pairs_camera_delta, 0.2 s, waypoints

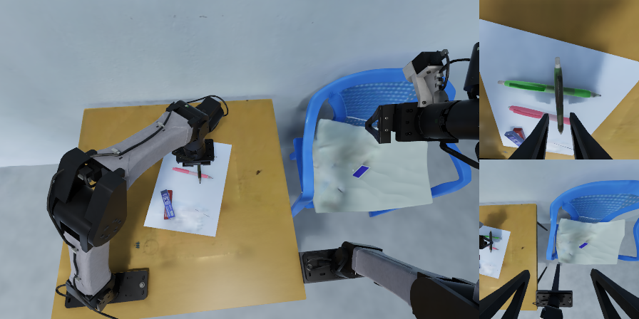R 311 -74 489, -10 -12 99, 99 -6 9, 92. L -127 9 738, -7 39 92, 99 -6 10, 32. Camera 729, 5 -36 -93

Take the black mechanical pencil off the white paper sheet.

L: position x=+3 y=+0 z=+15 rotation rx=+1.5 ry=+0.9 rz=-0.3 grip=-1
